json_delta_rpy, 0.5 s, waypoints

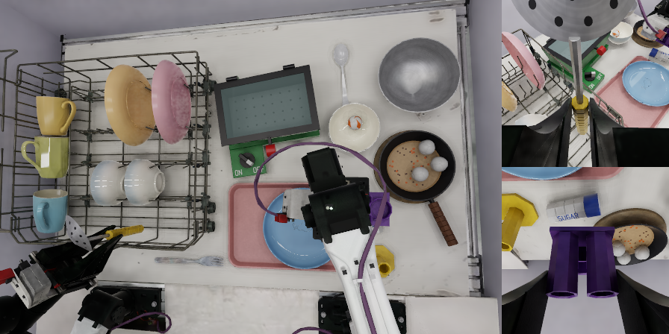R 257 -295 164, -3 -15 -99, 100 -3 -2, 67. L 215 157 331, 70 -70 -13, -71 -71 -1, 16. Camera 288 -206 876, 8 19 -98, 0 -98 -19

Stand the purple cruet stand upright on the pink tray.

{"right": {"position": {"x": 10.4, "y": 80.0, "z": -10.0}, "rotation": {"roll": -0.5, "pitch": -1.2, "yaw": 25.1}, "grip": 0.29}, "left": {"position": {"x": -0.4, "y": 0.1, "z": 0.8}, "rotation": {"roll": 0.1, "pitch": 0.8, "yaw": 0.0}, "grip": 0.00}}
